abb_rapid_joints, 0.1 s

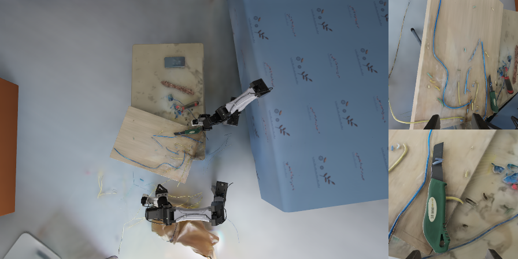R joints 42 62 34 -24 15 18, 235 -149 98, 59 20 -78, 33 -94 1, 63. L joints 13 97 91 -61 40 -4, 397 294 223, 42 -56 -72, 1 -79 61, 32. Camera 227 90 1496, 2 -14 -99, -98 -19 0
T_ROB_R: MoveAbsJ [41.8,62.4,33.7,-24.4,15.2,17.5], vmax, fine, tool0;
T_ROB_R: g_MoveTo 62.7;
T_ROB_L: MoveAbsJ [12.8,97.4,91.0,-61.1,40.1,-4.0], vmax, fine, tool0;
T_ROB_L: g_MoveTo 31.8;

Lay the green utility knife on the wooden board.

T_ROB_R: MoveAbsJ [44.7,67.0,30.9,-12.9,19.3,20.4], vmax, fine, tool0;
T_ROB_R: g_MoveTo 61.9;
T_ROB_L: MoveAbsJ [12.5,100.4,90.4,-56.5,46.6,-7.2], vmax, fine, tool0;
T_ROB_L: g_MoveTo 31.0;
